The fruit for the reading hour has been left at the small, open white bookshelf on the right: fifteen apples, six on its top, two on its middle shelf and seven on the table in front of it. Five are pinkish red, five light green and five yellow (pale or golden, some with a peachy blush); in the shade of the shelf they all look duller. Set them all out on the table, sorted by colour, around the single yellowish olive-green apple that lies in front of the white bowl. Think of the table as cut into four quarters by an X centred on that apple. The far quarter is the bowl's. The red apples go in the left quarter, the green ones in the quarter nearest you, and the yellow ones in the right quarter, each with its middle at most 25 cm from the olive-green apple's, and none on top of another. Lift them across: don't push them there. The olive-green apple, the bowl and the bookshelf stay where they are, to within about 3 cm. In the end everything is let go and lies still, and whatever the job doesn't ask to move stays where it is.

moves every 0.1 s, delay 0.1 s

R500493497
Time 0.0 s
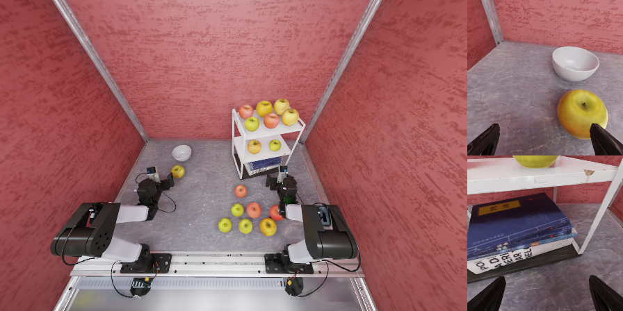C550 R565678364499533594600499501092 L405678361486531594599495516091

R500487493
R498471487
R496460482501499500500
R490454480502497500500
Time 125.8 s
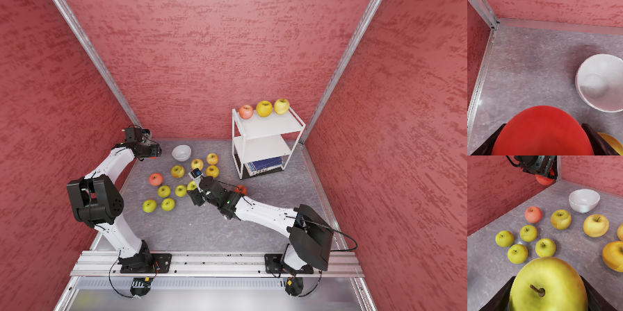C550 R457656330427546551563515576063 L387663392490577563599503513072

R473539487502491499490 L464539513492491496490
R474541487501491499490 L464541513493491496490
R477544488501492499490 L468547511493491496490
R479545488501492499490 L471551511493492496490
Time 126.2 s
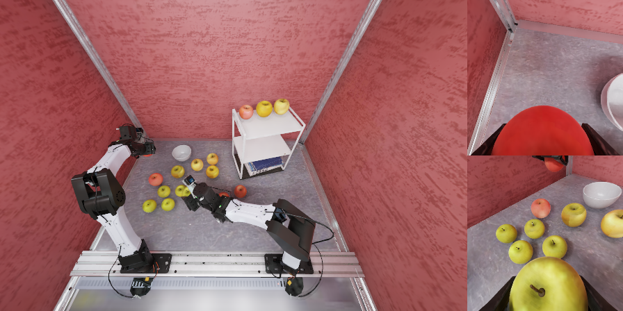C550 R449667329424546547558514580063 L375667397485578561598502521072

R483547488501493499490 L476556511494493496490
R486548489501493499490 L479559511495494497490
R489549491501495499490 L485562508496495497490
R491549492501495500490 L489564507497496498490
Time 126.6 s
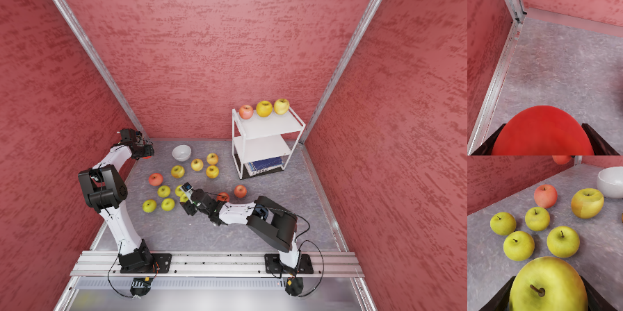C550 R444680328423546544555513583063 L369678401483580558597502526072

R494546492501496500490 L492563505497496498490
R496542492500496500490 L495565501496497497490
R496534492500497500490 L496561499496497497490
R497528492500497500490 L497556497495497497490
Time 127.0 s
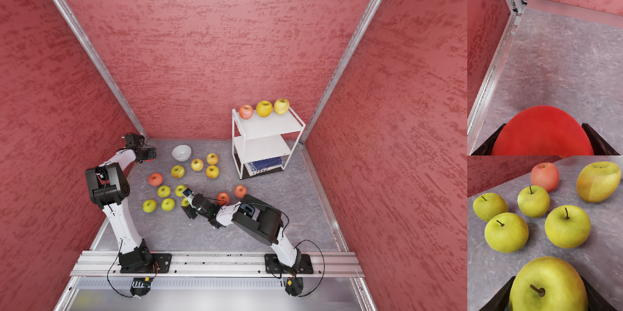C550 R442693328423546543554512583063 L367688404482579559596502527072

R499521491500497500528 L497545496495498497519
R501521490499497497528 L497538495496498497520
R503521489498497496525 L498533493495498497518
R504522489498497494500 L499535490494498497500
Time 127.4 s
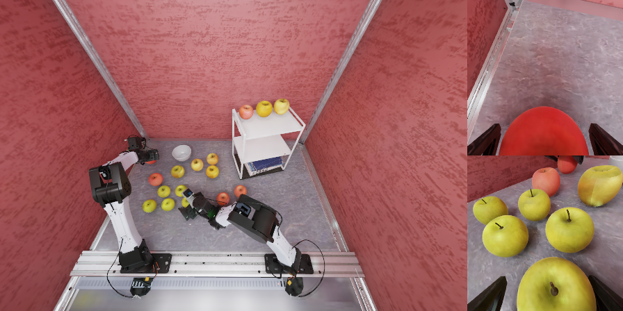C550 R440694329420541544553513584089 L366692405482577561596502527090

R504523488497497494500 L500537488492498496500
R505525488497497493500 L500538487492498496500
R505525488497497493500 L500539486491498496500
R509517487497497493500 L502532482491498496500
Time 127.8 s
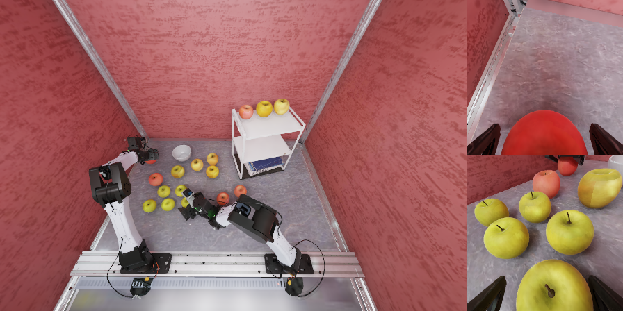C550 R440693329420540545553513584090 L366692406481576562596502527090

R513510485497497493500 L504525479491498496500
R522494481497497493500 L507509470491498496500
R529477479497497494500 L510489464492498496500
R532462478498497495500 L512471462494498497500
R533460479498497495500 L513463463495498497500
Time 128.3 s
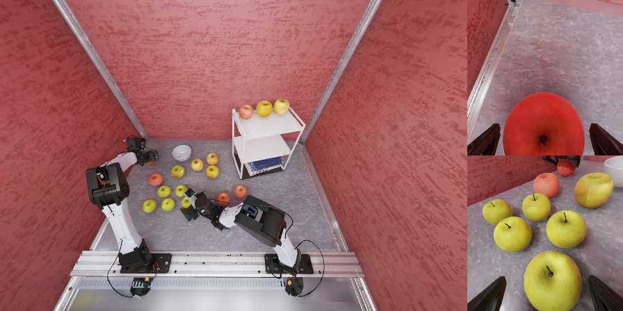C550 R445686326420541544553513584090 L368688401482578560596502527090

R530478481496497492500 L512479466493497496500
R527497483495497490500 L510499467490497495500
R521518486494498488500 L508522473487498495500
R517530488494498487500 L507535477486498495500
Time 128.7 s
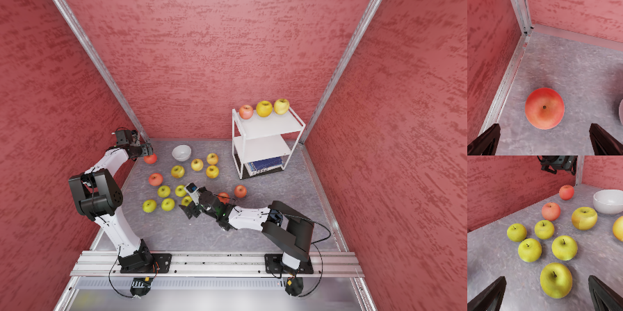C550 R450668323418535544551513585090 L369669396480574565596501528090

R514531490495498489500 L506536482487498495500
R512527491496498491500 L505534484489498495500
R511524491496498492500 L505532486490498496500
R509522492496498492500 L505531487490499496500
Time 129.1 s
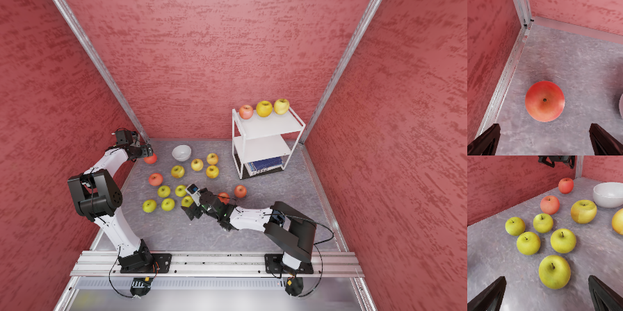C550 R452670322419539544552513584090 L370670394481576562596501528090

R509521492496498492500 L505531487490499496500
R509520492497498493500 L505530487491499496500
R509519493497498493500 L505530487491499496500
R508519493497498493500 L505530487491499496500
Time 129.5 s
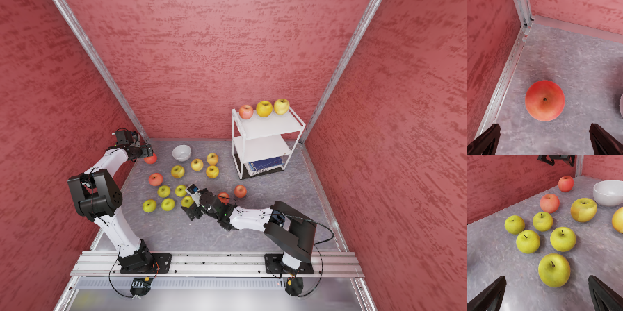C550 R452671322419540544552513584090 L370670394481576562596501528090

R508519493497498493500 L505529488491499496500
R508519493497498493500 L505529488491499496500
R508519493497498493500 L505529488491499496500
R508519493497498493500 L505529488491499496500
R508517493497498494500 L504529488491499496500
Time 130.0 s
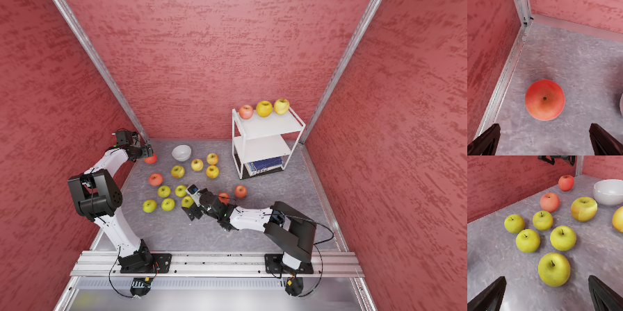C550 R452672322420541543552512585090 L370671394481577561596501528090

R506513495497499496500 L504527489492499496500
R503506497 L503522492494499497500
R502501498 L502519495495499498500
R501501499 L502518496495499498500
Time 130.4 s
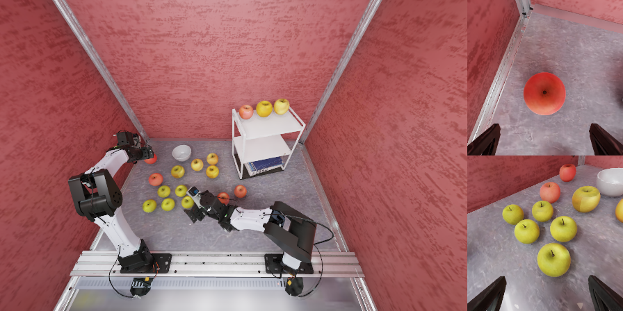C550 R454675321421546541551512585090 L370673392482579559596501529090

L502517496496499498500
L502517496496499498500
L502517496496499498500
L501516497496499498500
L501515497496500498500
L501515497496500498500
L501515497496500498500
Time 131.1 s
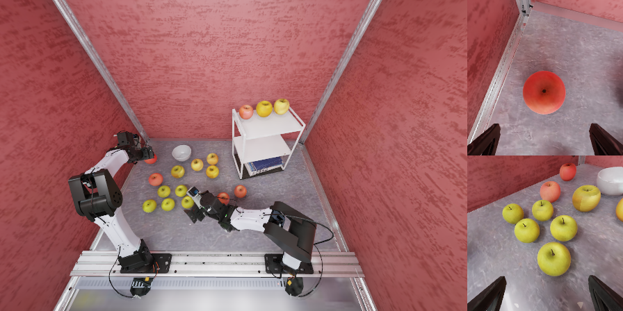C550 R454676321421546541551512585090 L370674392482579558596501529090

L501515497496500498500
L501515497496500498500
L501514498496500499500
L501513498497500499500
L500509499
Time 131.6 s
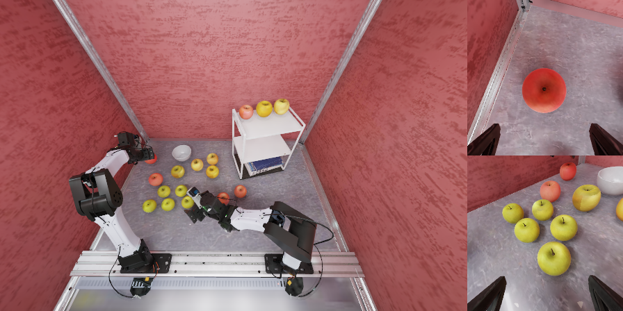C550 R454676320421546541551512585090 L371675391482580557596501529090

L500505499
L500505499
L500505499
R504496502 L508503496499502499500
R508493503501502500500 L516502493498503499500
R516485507501503500500 L529499489498507499500
